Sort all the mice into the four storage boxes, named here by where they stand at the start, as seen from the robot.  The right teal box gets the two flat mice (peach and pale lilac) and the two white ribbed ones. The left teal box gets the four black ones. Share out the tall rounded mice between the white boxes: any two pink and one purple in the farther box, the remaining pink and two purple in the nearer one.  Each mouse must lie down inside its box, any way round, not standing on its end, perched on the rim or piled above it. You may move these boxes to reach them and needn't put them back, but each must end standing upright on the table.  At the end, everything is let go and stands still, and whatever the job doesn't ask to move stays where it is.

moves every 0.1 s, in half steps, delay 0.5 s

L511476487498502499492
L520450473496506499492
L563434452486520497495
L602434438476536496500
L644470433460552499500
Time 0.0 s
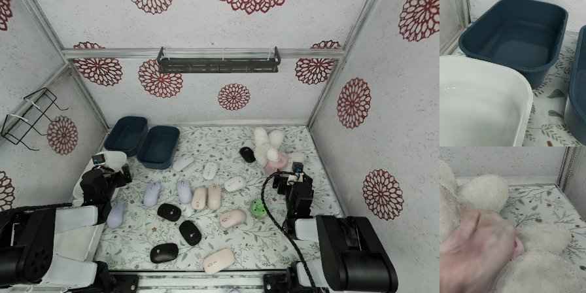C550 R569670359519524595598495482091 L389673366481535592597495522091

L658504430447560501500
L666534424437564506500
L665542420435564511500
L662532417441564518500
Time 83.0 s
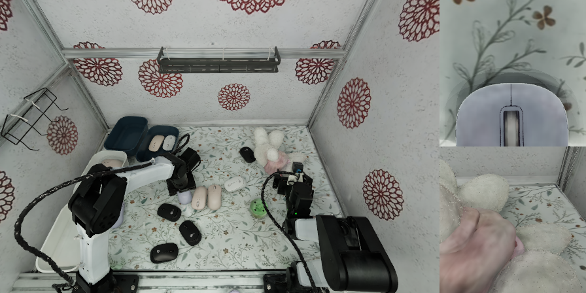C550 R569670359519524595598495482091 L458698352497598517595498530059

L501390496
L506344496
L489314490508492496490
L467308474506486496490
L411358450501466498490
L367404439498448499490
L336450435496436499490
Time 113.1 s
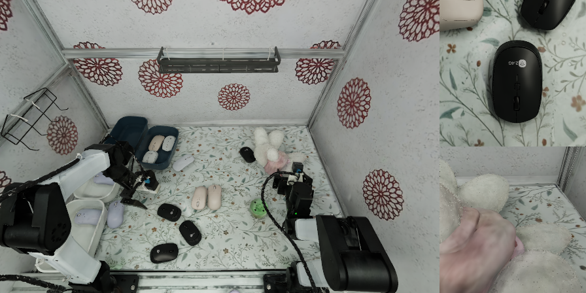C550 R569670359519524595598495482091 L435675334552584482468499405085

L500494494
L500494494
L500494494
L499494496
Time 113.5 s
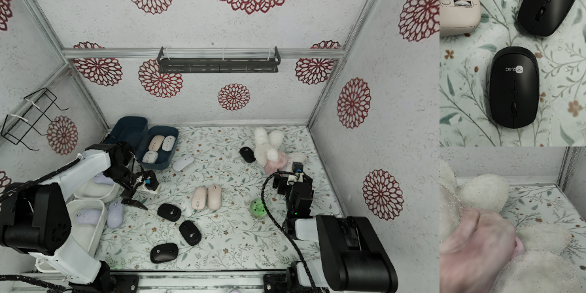C550 R569670359519524595598495482091 L436675333552583480467498406085

L499494496
L501496496
L501496498
L501496498
L513512494496502486500
L524528491492502474500
L536550489487502464500
L545562492487504457500
L543564498493502464500
L539554505499500472500
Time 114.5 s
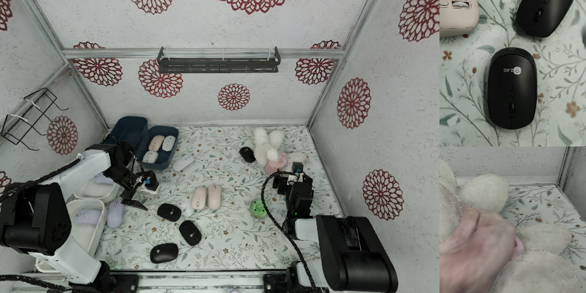C550 R569670359519524595598495482091 L436675333553582480467498406085

L533544509505500480500
L525534513507500486500
L522532510505500491500
L516528508504498495500
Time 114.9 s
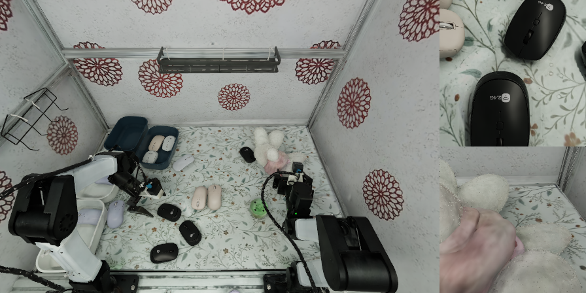C550 R569670359519524595598495482091 L442685328566569470465493407085

L515526505
L511524504
L511522504
L509522503
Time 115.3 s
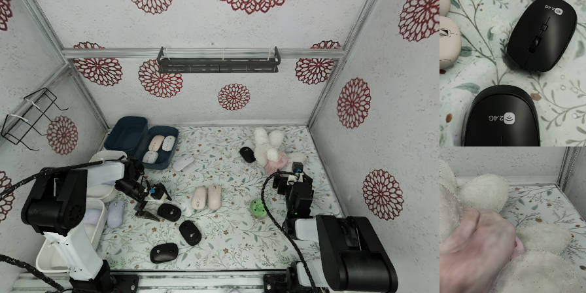C550 R569670359519524595598495482091 L445691328571564471464497407085

L510522501
L508520503
L505514504
L503510503
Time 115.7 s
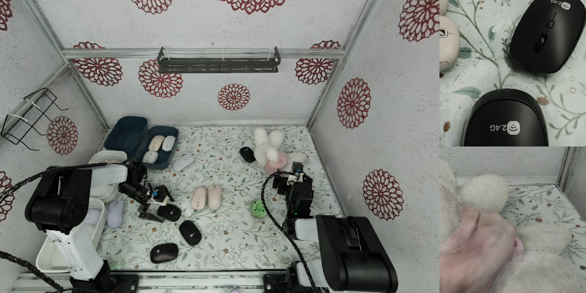C550 R569670359519524595598495482091 L447694328571564472464499407085

L503506503
L502506501
L502506501
L502506501
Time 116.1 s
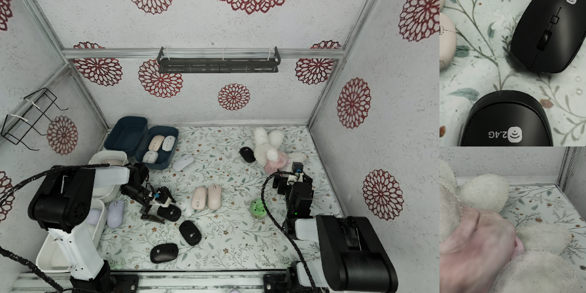C550 R569670359519524595598495482091 L448696328571564472464499407085

L502506501
L502506501
L502506501
L502504501
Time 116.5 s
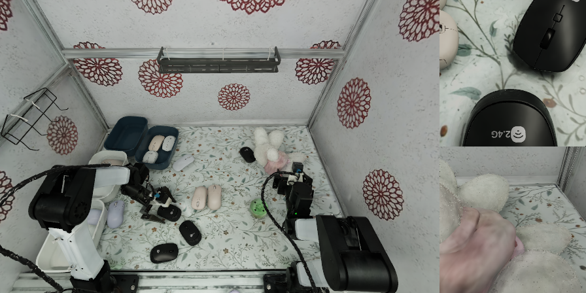C550 R569670359519524595598495482091 L448696328571564472464499407085

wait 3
L500500500500500500461
L500500500500500500461
L500500500500500500479
L500500500500500500488
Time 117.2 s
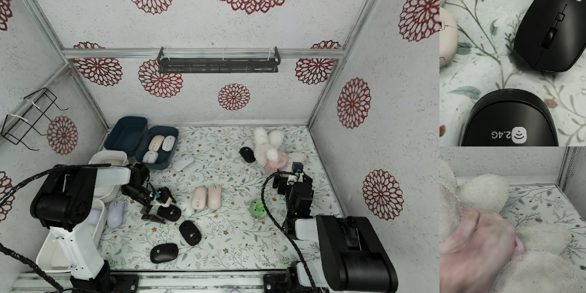C550 R569670359519524595598495482091 L448697328572564472465498406085

L500500500500500500488
L500500500500500500488
L493470502
L485438506
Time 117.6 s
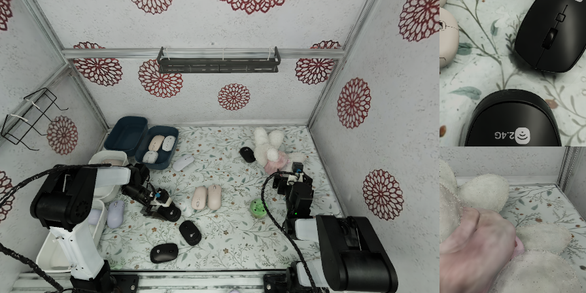C550 R569670359519524595598495482091 L449697328572564472465498406059

L468388512497498501490
L455346520
L431330533499486502490
L415336532494478504490
L399380552501462503490
L390414574513452498490
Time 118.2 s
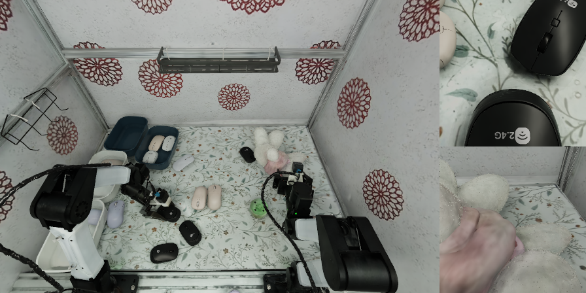C550 R569670359519524595598495482091 L448693328572563470466495406059

L391448595521440501490
L395462618523428502490
L399468639528420505490
L396466652532414507490
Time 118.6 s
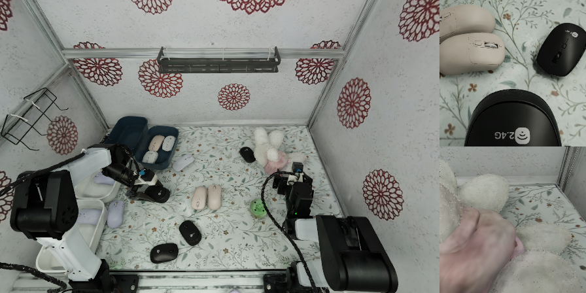C550 R569670359519524595598495482091 L436669340575564483479500402059

L392466657533410509490
L385466661531408513490
L377466667532404517490
L369460670533400522490
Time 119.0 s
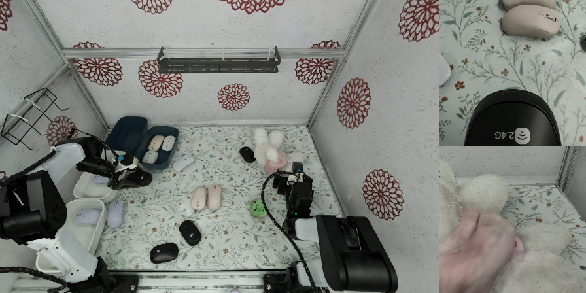C550 R569670359519524595598495482091 L419667355575565513513505401059

L361464670530398523490
L356468670526396524490
L352470675524396527490
L356458677527396531490
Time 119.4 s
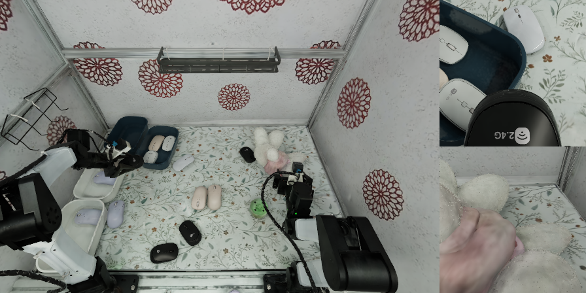C550 R569670359519524595598495482091 L405667375560565546551514415059

L372460661528408529490
L383468642525418526490
L410480608521438520490
L429484581519454517490
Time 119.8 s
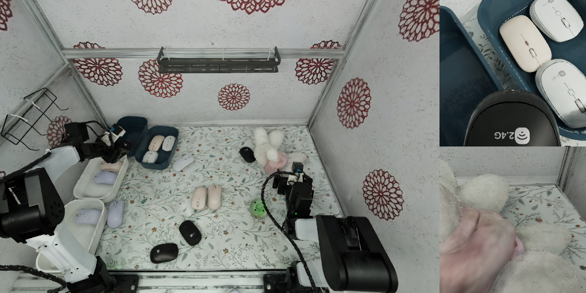C550 R569670359519524595598495482091 L388670396526568568581523446059

L451474549516470514490
L463458534519480513490
L469446527519486511490
L472442526519488511490
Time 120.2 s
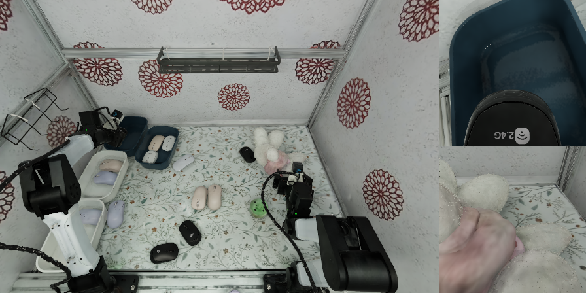C550 R569670359519524595598495482091 L375673417494567574591534477059

L472442526520488509490
L474442527519490511490
L474446525519490511490
L474446525519490511490
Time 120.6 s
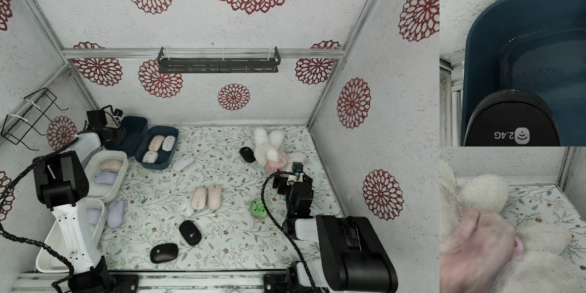C550 R569670359519524595598495482091 L372677420487568572592536484059

L474446525519490511490
L474446525519490511490
L474446525519490511490
L474446525519490511490
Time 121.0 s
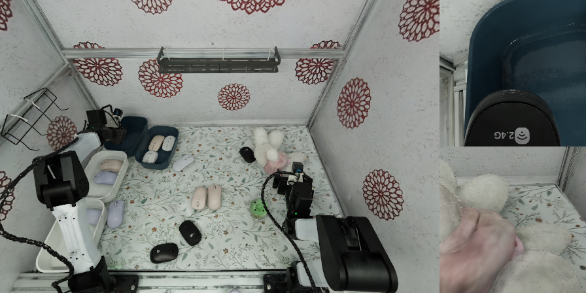C550 R569670359519524595598495482091 L372676420486567573592536484059

L479450523518492508490
L485460518515494505490
L492474510509496503490
L494482506506498502490
L496484505
L496484505
L499486504
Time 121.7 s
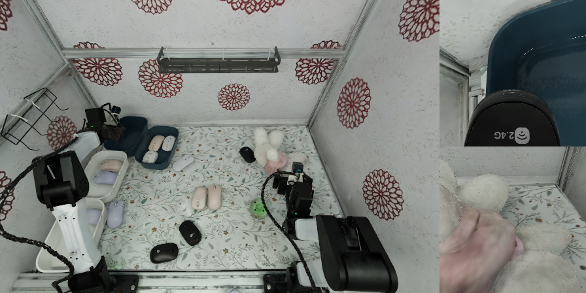C550 R569670359519524595598495482091 L370672423481562576591540490059

L499488504
L499486504
L499486504
L499486504
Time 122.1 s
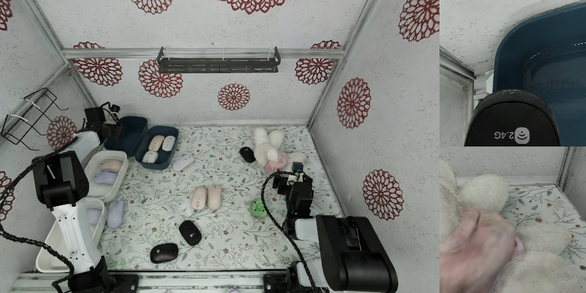C550 R569670359519524595598495482091 L370672423481562576591540490059

L499486504
L499486504
L500510525
L501532545
L502536543
L507566541
L509578541496502501490
L505564540
L506564538
L505558535
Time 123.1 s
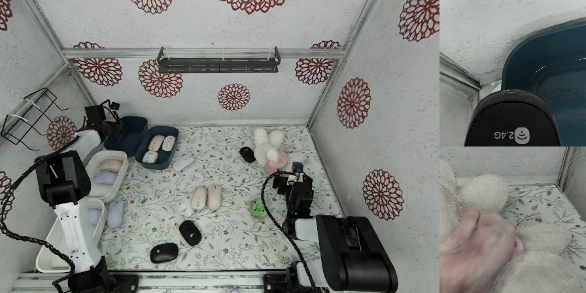C550 R569670359519524595598495482091 L369671429480558579591542492059

L505550535
L505548527
L505552517492500499490
L505550510490500499490
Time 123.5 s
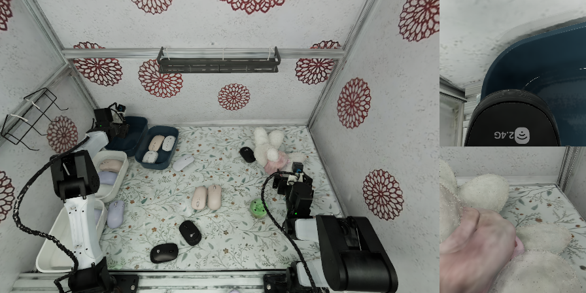C550 R569670359519524595598495482091 L370681435481559578591541491059

L504550506490498499490
L504548501490498499490
L504548501491500497490
L504546501491500497490
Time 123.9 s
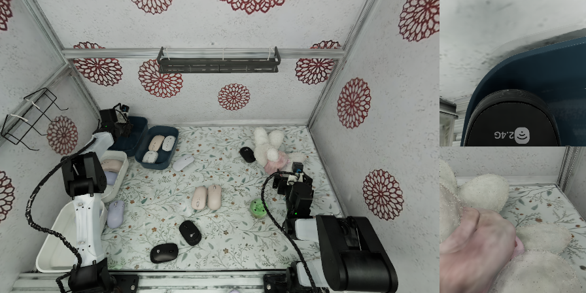C550 R569670359519524595598495482091 L370685442480556580590543492059

L503546503490500499490
L504544499490500499490
L504542495490500499490
L505538491490500499490
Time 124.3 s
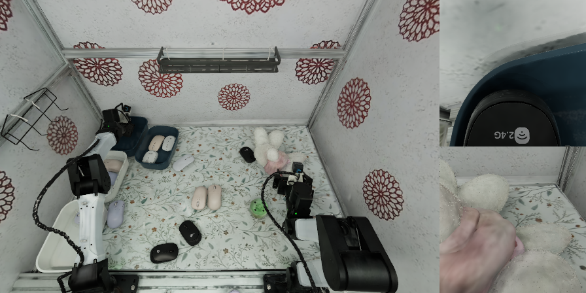C550 R569670359519524595598495482091 L371687444480556580590543493059

L503534491490500499490
L503532491490500499490
L503532492492500499490
L503534492492500497490
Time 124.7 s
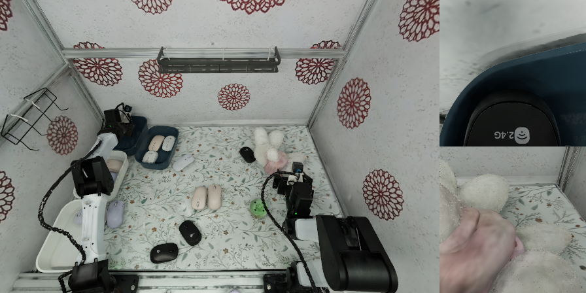C550 R569670359519524595598495482091 L371689446480556580590543493059

L503534492492500497490
L505534493492500499490
L503534492492500499490
L503534492492500499490
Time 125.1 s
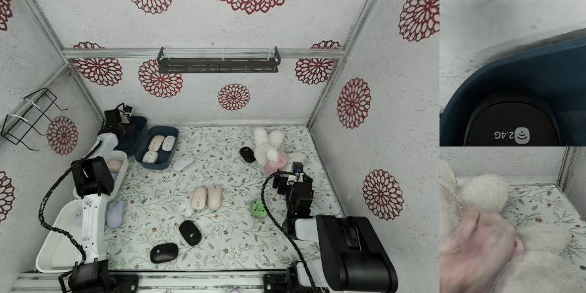C550 R569670359519524595598495482091 L371689446480557580590543493059

L503534492492500499490
L503534492492500499490
L503534492492502499490
L503530492492502497490
L503522492494502498490
L504514495
L501512496
L501512496
L501510496
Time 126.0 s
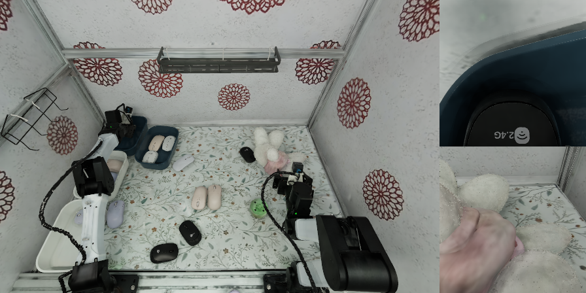C550 R569670359519524595598495482091 L371692445480558579590542492059

L501512496
L501510496
L501512496
L501512496
L501512496
L501510496
L501510496496500499514
L501510496496500499509
L501510496496500499506
L501510496
L499510496
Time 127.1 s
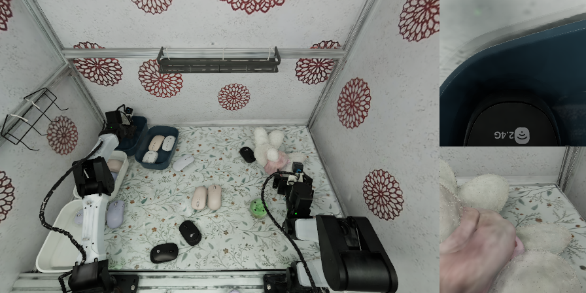C550 R569670359519524595598495482091 L371692445480558579590542492059

L499512496
L501512496
L498488474
L497464454
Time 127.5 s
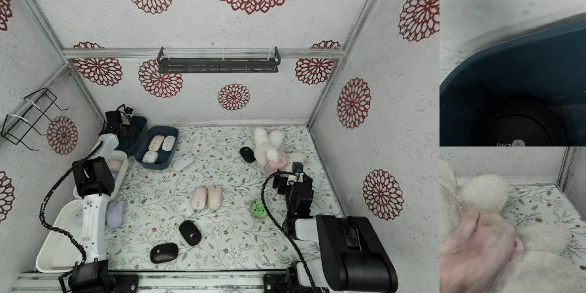C550 R569670359519524595598495482091 L371692445480558579590542492068

L494418420
L487364402
L495320405510508501500
L495288416516512501500
L532326403511536498517
L572388379500560494517
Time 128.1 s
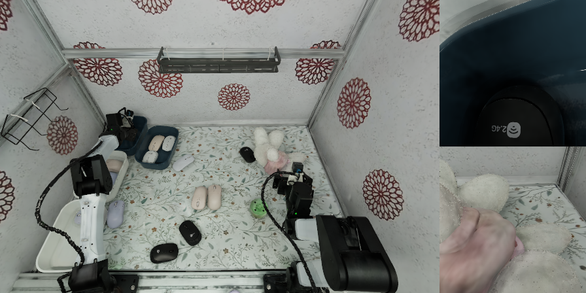C550 R569670359519524595598495482091 L372695438481564575591540490068

L609460358486582493510
L628496356480594491500
L636504352477600492500
L640500347477602492500
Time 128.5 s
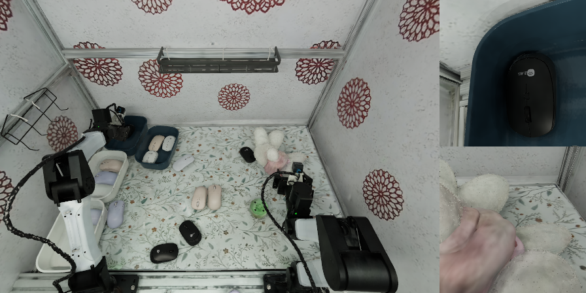C550 R569670359519524595598495482091 L372668424483560578591540488075

L640492341479602493500
L642492333479602495500
L642496327476602496500
L647500320473604497500
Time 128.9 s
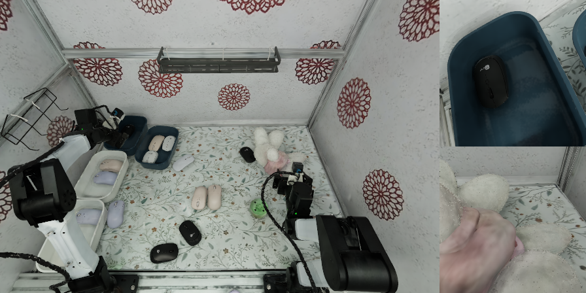C550 R569670359519524595598495482091 L388664405515567573581534452084

L645500315473604499500
L635496312472602501500
L629486312474600502500
L624478314478598503500
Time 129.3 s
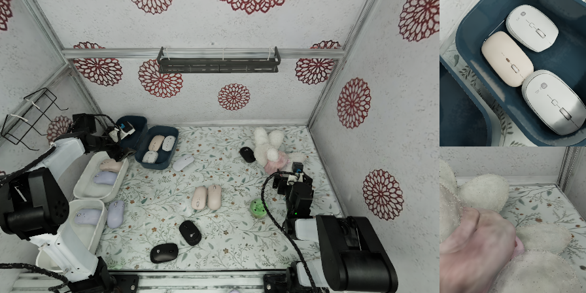C550 R569670359519524595598495482091 L406663386544573552551527418084

L618472319479596505500
L609472320480594508500
L600482323483592513500
L590490326484588516500
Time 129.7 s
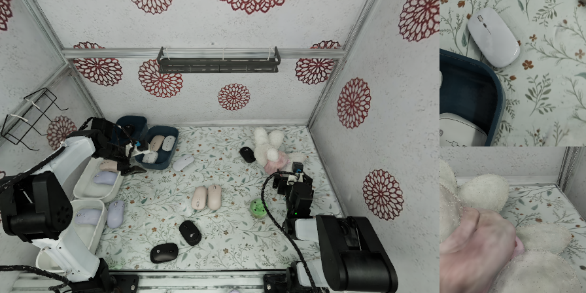C550 R569670359519524595598495482091 L427667364558580515504515401084

L571510345487574514500
L553526366487558514500
L524540400488536511500
L505544430489518507500
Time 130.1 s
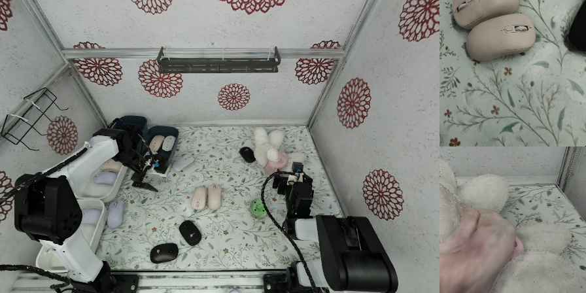C550 R569670359519524595598495482091 L449666342552583481455508411084

L494530458492508504500
L489512471493502502500
L489498477493502502500
L486494472490502503500
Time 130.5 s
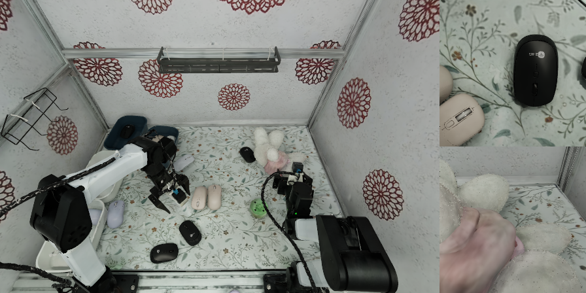C550 R569670359519524595598495482091 L464671322536585462426502433084

L485494469489500502500
L485494469489500502500
L485494469489500502500
L484494467486500504500
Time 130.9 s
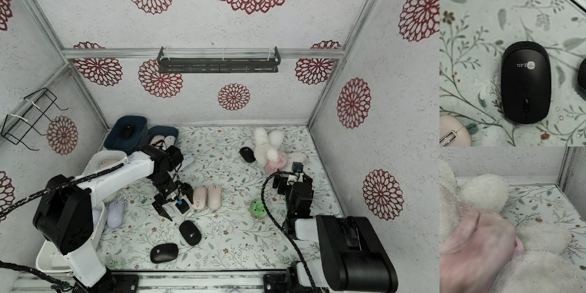C550 R569670359519524595598495482091 L465675321535586463424502435084

L484494467486502504500
L484494467486502504500
L484494467486500504500
L484492467486500504500
